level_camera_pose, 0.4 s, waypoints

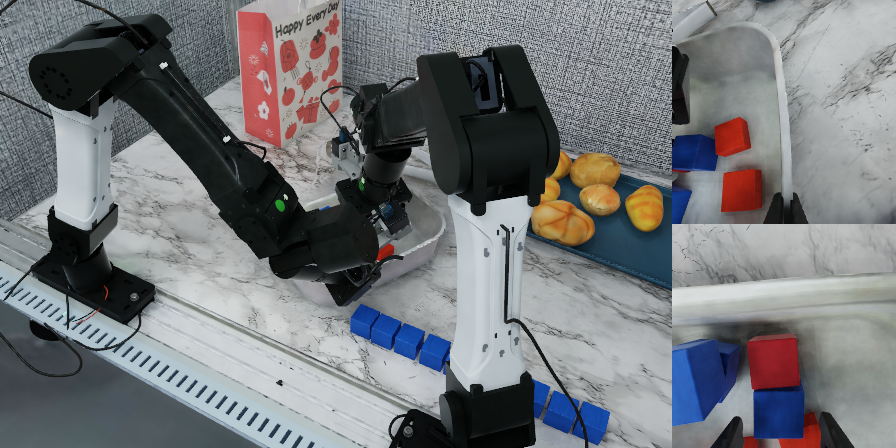R 45 602 732, -16 94 31, 89 0 46, 44. L 53 596 615, 58 62 53, 47 27 -84, 5. Camera 658, 0 64 77, 100 0 0
R511651433484594531589500546044 L513649404558562553547527416005

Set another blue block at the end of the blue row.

R511653433484594531589499546044 L513649404558562553548526416003
